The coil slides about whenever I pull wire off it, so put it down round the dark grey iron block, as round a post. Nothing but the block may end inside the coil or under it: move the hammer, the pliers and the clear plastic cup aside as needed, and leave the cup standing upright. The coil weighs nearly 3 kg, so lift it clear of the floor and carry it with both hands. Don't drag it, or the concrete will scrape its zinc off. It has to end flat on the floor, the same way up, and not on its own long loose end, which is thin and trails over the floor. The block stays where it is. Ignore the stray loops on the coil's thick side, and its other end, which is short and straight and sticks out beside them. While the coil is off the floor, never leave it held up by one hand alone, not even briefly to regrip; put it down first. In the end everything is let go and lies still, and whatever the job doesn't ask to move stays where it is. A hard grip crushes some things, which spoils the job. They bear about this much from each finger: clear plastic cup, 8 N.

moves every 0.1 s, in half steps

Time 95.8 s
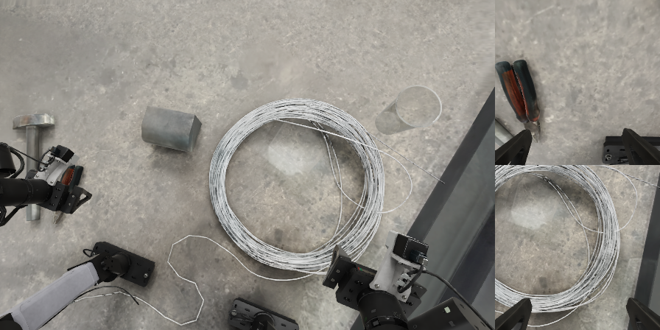C582 R549621218517588543594499465092 L373654250501600500592499462091

R523528520504494500500 L585472496505500488500
R525534519503492501500 L601468497508502489500
R520528517503494501500 L578472495506502490500
R520528519503492501500 L576470492505498488500
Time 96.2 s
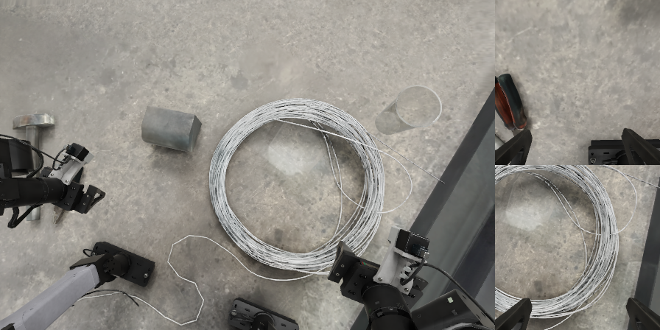C582 R552624219517588543594499466092 L384652251502600503591499458091

R520528519503492501500 L581470493505498488500
R527536518503494501500 L597466497508502489500
R519530515504494503500 L576468496508500489500
R519530515504494503500 L571466499510498488500
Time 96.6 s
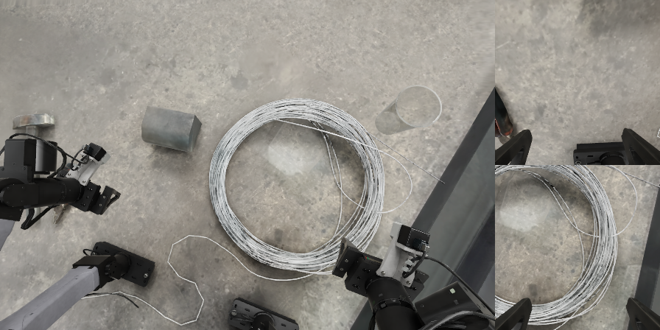C582 R556628220516588544594499467092 L396650251504600503590498456091

R520528519503492501500 L577462502510498488500
R525536519503492501500 L595458507513502489500
R519532515503494501500 L573458509513502489500
R519532515504494503500 L569456518514498488500
